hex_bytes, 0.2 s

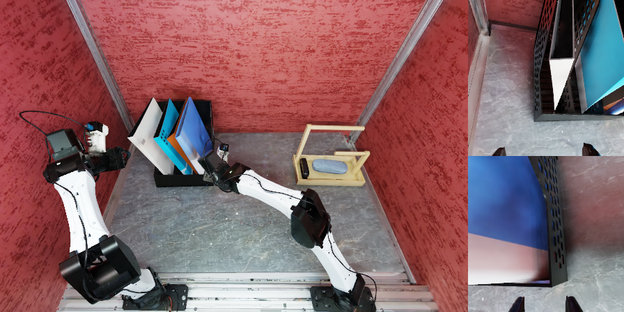R -66 756 532, -24 71 66, 95 32 0, 30. L -368 592 474, 14 64 76, 97 -23 1, 55. Camera 895, 1 78 63, 100 -2 0

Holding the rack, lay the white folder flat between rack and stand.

8027FA7FF800800800AFD82A7DC7FE8088047F266B
